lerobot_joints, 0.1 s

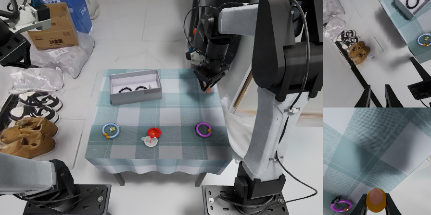R joints 10 113 84 -61 0 -27, 363 -170 68, 0 0 -100, 60 -80 0, 27. L joints 18 75 90 -85 0 53, 243 311 279, 32 11 -94, -53 -80 -27, 23. Camera -107 -19 571, 60 1 -80, 1 -100 0
{"right_j1.pos": 9.8, "right_j2.pos": 113.3, "right_j3.pos": 84.4, "right_j4.pos": -61.2, "right_j5.pos": 0.2, "right_j6.pos": -27.0, "right_grip.pos": 30, "left_j1.pos": 18.1, "left_j2.pos": 75.3, "left_j3.pos": 89.6, "left_j4.pos": -84.8, "left_j5.pos": -0.4, "left_j6.pos": 53.1, "left_grip.pos": 25}

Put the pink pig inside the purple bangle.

{"right_j1.pos": 11.3, "right_j2.pos": 107.2, "right_j3.pos": 79.8, "right_j4.pos": -61.6, "right_j5.pos": -0.1, "right_j6.pos": -40.6, "right_grip.pos": 25, "left_j1.pos": 18.1, "left_j2.pos": 75.3, "left_j3.pos": 89.6, "left_j4.pos": -84.8, "left_j5.pos": -0.4, "left_j6.pos": 53.1, "left_grip.pos": 25}
